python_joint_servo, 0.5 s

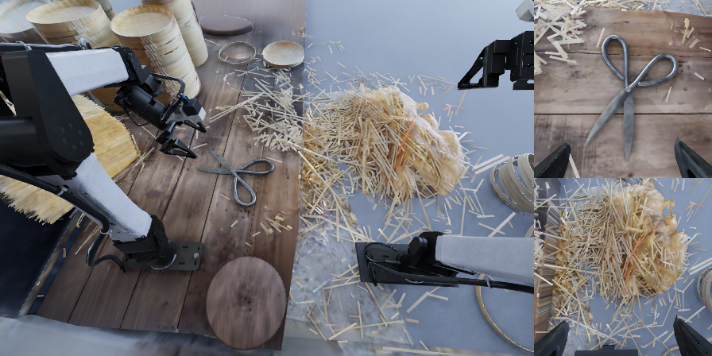R joints -14 76 99 -84 -5 -11, 274 -359 321, 50 -2 -86, -2 -100 1, 92. L joints 8 103 76 -78 38 107, 287 247 123, -11 -64 -76, -99 8 8, 92. Camera -68 20 573, 48 5 -88, 5 -100 -3
right.servo_j([-0.238, 1.332, 1.731, -1.459, -0.093, -0.195])
right.gripper.move(0.092)
left.servo_j([0.145, 1.802, 1.332, -1.367, 0.671, 1.864])
left.gripper.move(0.092)

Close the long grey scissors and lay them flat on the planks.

left.servo_j([0.106, 1.931, 1.308, -1.280, 0.696, 2.048])
